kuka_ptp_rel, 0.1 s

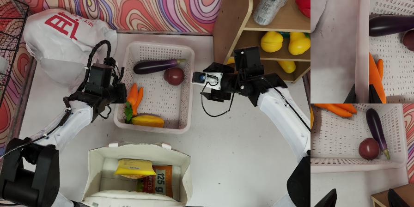R joints 16 105 84 -35 -24 -69, 431 -113 161, 39 54 -75, 91 -10 40, 67. L joints -14 100 62 -15 8 -16, 425 175 92, 55 -27 -79, -8 -96 27, 15. Camera 32 44 905, 39 1 -92, 4 -100 1

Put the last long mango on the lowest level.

R: PTP_REL {A1 1.67, A2 1.69, A3 2.61, A4 -1.91, A5 -0.38, A6 1.78}
R: GRIP(71.5)
L: GRIP(9.4)
